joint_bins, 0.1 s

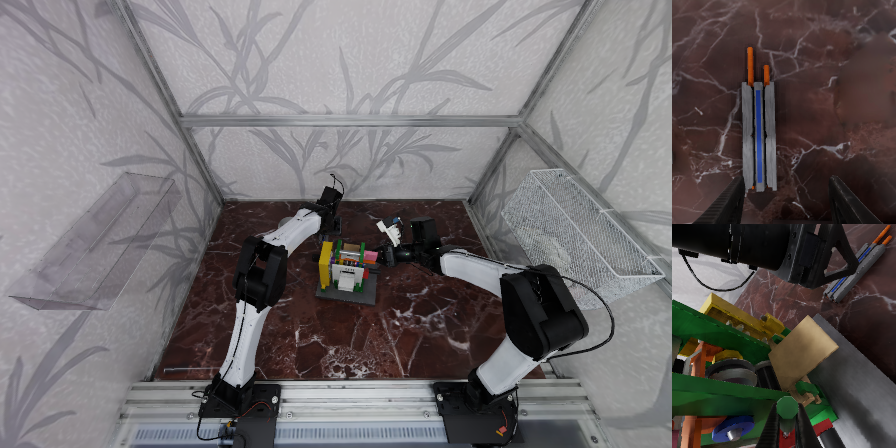R joints 18 102 58 0 -50 9, 368 -56 139, 22 87 -44, 61 -47 -64, 12. L joints -25 133 112 -40 -6 -20, 523 79 79, 48 -11 -87, -9 -99 7, 60. Camera -51 61 800, 64 -1 -77, -1 -100 0

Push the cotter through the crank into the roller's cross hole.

128 129 127 129 126 130 1 128 128 128 128 128 128 164
